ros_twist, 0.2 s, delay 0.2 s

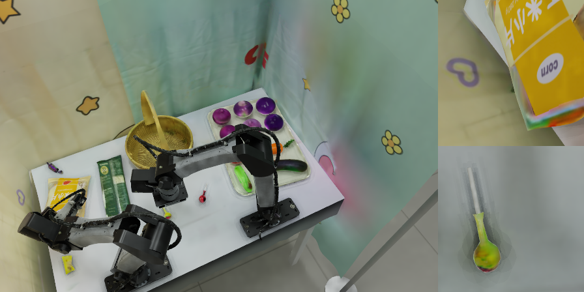R 156 57 99, 19 -1 -98, -9 -100 -1, 44. L 238 411 125, 76 19 -62, -49 -45 -75, 60. Camera -417 143 1164, 54 -24 -81, -42 -91 -1

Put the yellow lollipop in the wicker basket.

right_twist: {linear: {x: -0.020, y: 0.029, z: -0.030}, angular: {x: -0.05, y: 0.05, z: 0.02}}
right_gripper: {position: 0.043}
left_twist: {linear: {x: -0.007, y: 0.013, z: -0.053}, angular: {x: 0.12, y: -0.01, z: -0.10}}
left_gripper: {position: 0.060}
